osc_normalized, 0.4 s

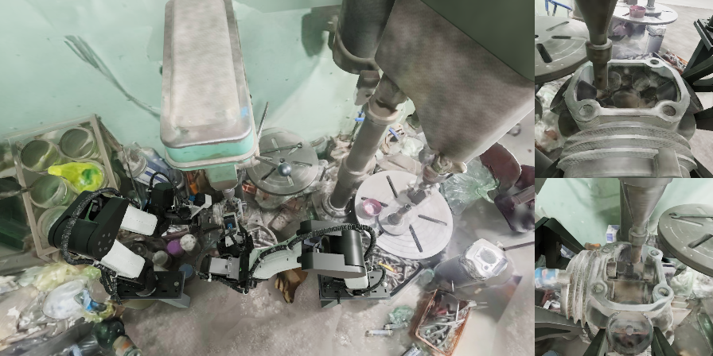R 160 56 67, 90 18 -40, 21 -98 3, 33. L 207 112 44, 14 -93 -34, -98 -18 10, 74. Camera -148 -45 914, 50 0 -87, 0 -100 1

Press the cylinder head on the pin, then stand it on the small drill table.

[0.010, -0.003, 0.029, -0.006, -0.036, -0.008, 0.53, 0.021, -0.008, 0.037, -0.004, -0.037, -0.006, -0.06]
